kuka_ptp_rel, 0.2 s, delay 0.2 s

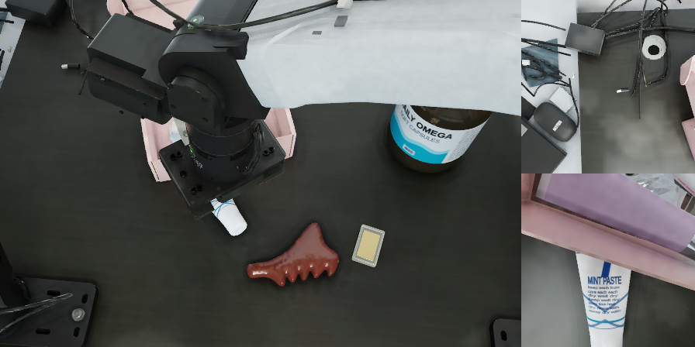R joints 72 118 95 -61 3 35, 136 82 62, 8 7 -99, 60 -80 -1, 51. L joints 12 77 97 -84 6 11, 274 351 297, 46 -1 -89, 0 -100 1, 92. Camera -98 19 556, 46 4 -89, 9 -100 0

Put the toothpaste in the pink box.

R: PTP_REL {A1 0.07, A2 0.43, A3 -0.94, A4 1.23, A5 0.20, A6 0.13}
R: GRIP(52.5)
